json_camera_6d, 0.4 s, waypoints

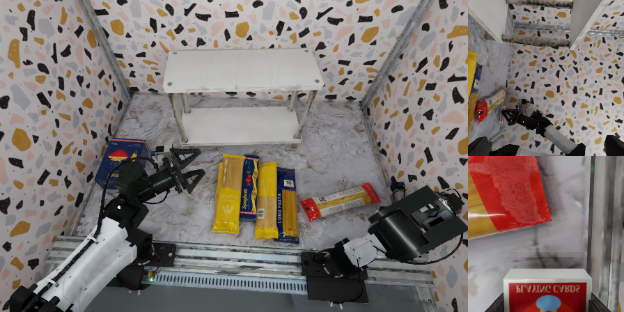R 533 214 844, 5 24 97, 100 3 -6, 59. L -102 21 706, 84 -43 33, -2 -64 -77, 94. Camera 848, 1 -56 -83
{"right": {"position": [0.533, 0.214, 0.844], "rotation": [0.042, -0.971, 0.237, 0.998, 0.029, -0.059], "gripper": 0.059}, "left": {"position": [-0.102, 0.021, 0.706], "rotation": [-0.541, -0.639, 0.547, -0.025, -0.638, -0.770], "gripper": 0.094}}

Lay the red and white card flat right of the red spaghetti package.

{"right": {"position": [0.525, 0.224, 0.856], "rotation": [0.056, -0.967, 0.247, 0.998, 0.056, -0.007], "gripper": 0.019}, "left": {"position": [-0.102, 0.021, 0.706], "rotation": [-0.539, -0.637, 0.551, -0.031, -0.639, -0.769], "gripper": 0.095}}
